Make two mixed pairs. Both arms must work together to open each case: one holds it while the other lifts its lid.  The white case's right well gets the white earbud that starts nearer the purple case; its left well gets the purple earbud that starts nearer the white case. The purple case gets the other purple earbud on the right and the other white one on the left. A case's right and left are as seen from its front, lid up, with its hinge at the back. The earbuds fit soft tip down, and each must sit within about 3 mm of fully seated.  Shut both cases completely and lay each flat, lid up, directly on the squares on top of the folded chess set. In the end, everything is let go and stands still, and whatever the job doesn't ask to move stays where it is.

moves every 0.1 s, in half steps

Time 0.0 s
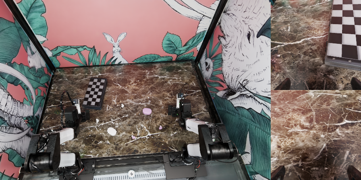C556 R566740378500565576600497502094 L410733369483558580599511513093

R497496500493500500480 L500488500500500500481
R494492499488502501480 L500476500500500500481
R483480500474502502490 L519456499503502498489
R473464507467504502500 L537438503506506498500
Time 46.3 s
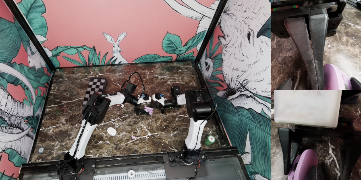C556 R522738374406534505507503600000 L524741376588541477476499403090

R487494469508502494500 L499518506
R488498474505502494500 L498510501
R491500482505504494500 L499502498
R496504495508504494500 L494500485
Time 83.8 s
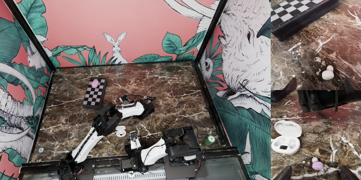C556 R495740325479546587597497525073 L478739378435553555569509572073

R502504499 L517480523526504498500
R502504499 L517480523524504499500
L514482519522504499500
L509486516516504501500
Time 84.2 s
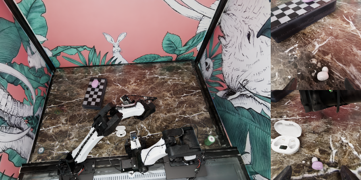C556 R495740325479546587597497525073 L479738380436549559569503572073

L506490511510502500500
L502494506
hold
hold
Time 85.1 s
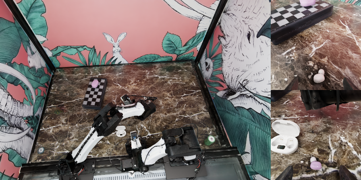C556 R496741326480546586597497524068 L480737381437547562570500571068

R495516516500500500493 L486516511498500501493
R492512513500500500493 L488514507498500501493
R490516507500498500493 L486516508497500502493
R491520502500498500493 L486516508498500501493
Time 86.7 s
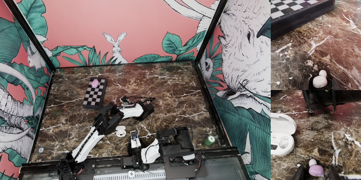C556 R495747328479546586597498524037 L478743382437547561570500572036

hold
hold
hold
R500502500500500497495 L502498499500502500495
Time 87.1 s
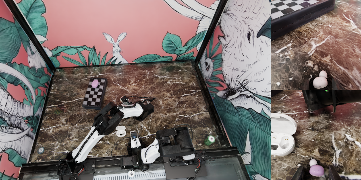C556 R495747328479546586597499524036 L478743382437547561570501571035

R500500500500500497495 L500498500500502500495
R503500500500500497493 L502496499500500500493
R503500500500500497493 L503496498499500498493
R503498500500500497493 L503494498499500498493
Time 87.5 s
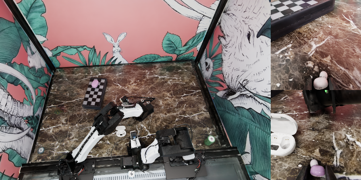C556 R494747328479545586597499524026 L478743382437546562570501571025

R503496500500500497493 L503492498499500498493
R503480500497498492493 L502476499494504499493
R502464499495496486493 L502462499490508500493
R497454500489492476495 L498452497480518503495
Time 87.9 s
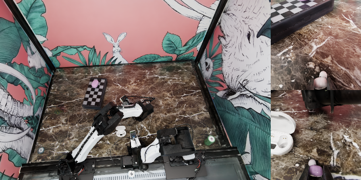C556 R496746328481548586596492526019 L477742382437547562572506569019

R490446500487490469500 L498448497472524503500
R486450501486486463500 L496452498467530502500
R487458499484482457506 L494460499462534503506
R490464500482480456500 L489468496461536504500
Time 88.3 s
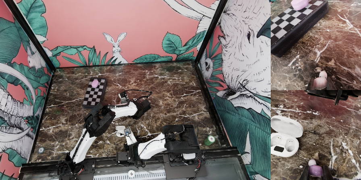C556 R493741328487558581592476532019 L474734381443553562580519557019

R486464501480478455500 L489468496459538505500
R480464500478476459500 L486466495460538502500
R477464499476476461500 L485464493460538502500
R476470498475474459500 L481462491460540502500
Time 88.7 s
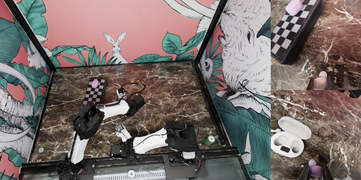C556 R490737329493569572581462544019 L469729380450563560587533537019

R476474498475472459500 L482462489460540502500
R476482498474470457500 L479464485460540502500
R477486499472470459500 L477464482458540504500
R474486499469470461500 L472466479458542506500
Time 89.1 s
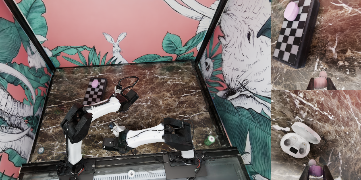C556 R485734330499578562566454559019 L464723378457572555590542514019

R473486497468468464500 L471468477458542506500
R475488496467468465500 L469470475456542505500
R474490495465466466500 L472472476456542505500
R475492493465466469500 L475474476456542505500
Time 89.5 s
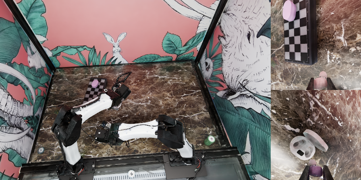C556 R480733331506587549549455575019 L457719375462580546587548488019

R476494495463464470500 L479472478458542504500
R480496493463464473500 L484468482460542502500
R481498491461464474500 L488464487463540500500
R492498489470472483500 L498470491475530496500
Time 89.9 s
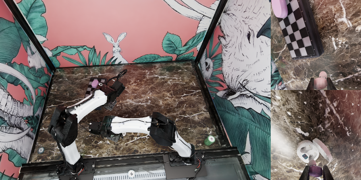C556 R476734332511593535532464588019 L452717372464586535579548463019

R493500488468472484500 L501476492475530496500
R493502488467472485500 L501478492473532497500
R487500489473478490500 L504478499479524495500
R493504490475480493500 L506484501481522494500
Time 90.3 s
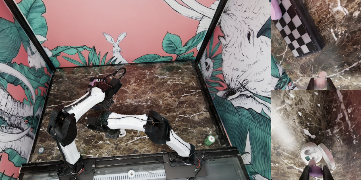C556 R475735332514596523519475595019 L450715371465589528572545447019

R501504487475480493500 L509496498479520495500
R494504489474478495500 L509502498478522497500
R493502490478482497500 L511504502482516496500
R494504492480484497500 L512506503485514496500
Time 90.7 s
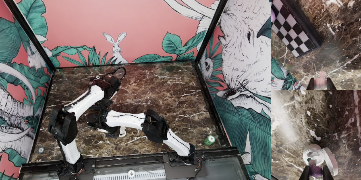C556 R474737331516598514510484598019 L449715370466591523566541436019

R497504490482484499500 L514506505485514496500
R497500490486488501500 L513504508488510494500
R496496491491492502500 L513504508492504493500
R497492492494496502500 L514502505497500492500
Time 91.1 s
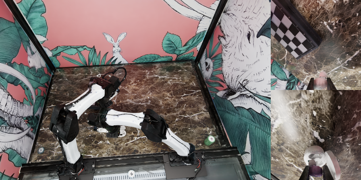C556 R475738331517598510505489599019 L449715370465592519562538431019

R497492492 L515500507498500491500
R495492494 L516500508500500490500
R496492495 L516500508500498490500
R496492495 L513500508500498493500
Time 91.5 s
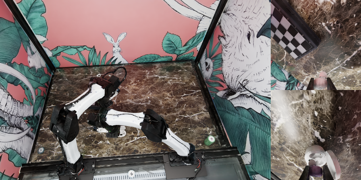C556 R474738331517598509504490599019 L450715370467593519562536430019

R498494497 L509500506
R499496498 L504502502
hold
hold
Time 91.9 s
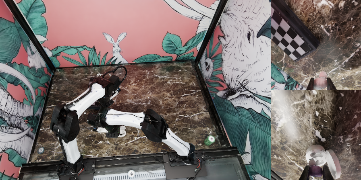C556 R474737330516598508504491600019 L451715370469593518563535430019

hold
R501504502 L498498501499504498500
R504508505 L500496500496508498500
R506516505 L501494502492518496500
R506522505 L503494500488524494500
R506522505500502500500 L502494499486524495500
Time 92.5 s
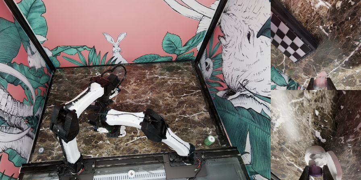C556 R475739331517598508504491600019 L450715371472595517560531426019

R502520503 L502496496485526496500
R500522503 L504500495485530496500
R501524502 L504504495485530496500
R501524502 L502506496485526496500
